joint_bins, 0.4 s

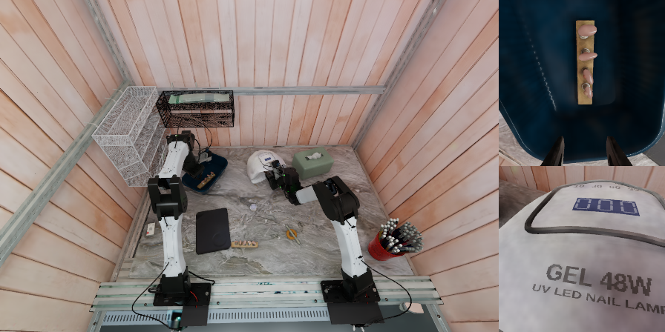R joints 22 134 70 42 -9 -4, 535 -54 26, 79 49 -37, 53 -85 0, 38. L joints 2 135 131 -81 3 41, 476 311 98, 7 -5 -100, -64 -77 0, 38. Camera -113 62 871, 64 -1 -77, -2 -100 0

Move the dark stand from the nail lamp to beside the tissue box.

128 129 129 128 128 128 106 128 128 128 128 128 128 106
